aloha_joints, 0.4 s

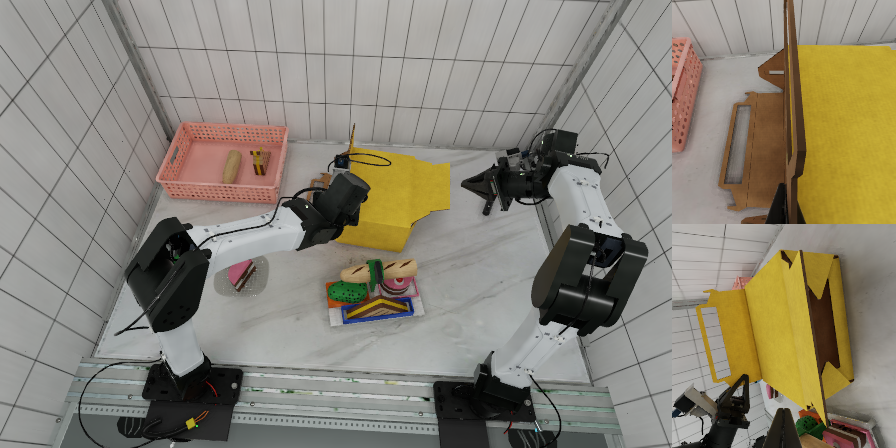R joints -16 103 88 -53 -55 24, 419 -272 210, 41 73 -54, -24 -48 -84, 0. L joints -47 101 74 -15 -32 -26, 393 14 173, 81 -10 -57, -12 -99 0, 2. Camera -145 0 856, 56 3 -83, 5 -100 1
[-0.822, 1.766, 1.297, -0.256, -0.560, -0.452, 0.03, -0.273, 1.799, 1.534, -0.925, -0.965, 0.424, 0.00]

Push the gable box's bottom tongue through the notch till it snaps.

[-0.822, 1.766, 1.297, -0.256, -0.561, -0.452, 0.00, -0.227, 1.809, 1.485, -0.824, -0.943, 0.490, 0.00]
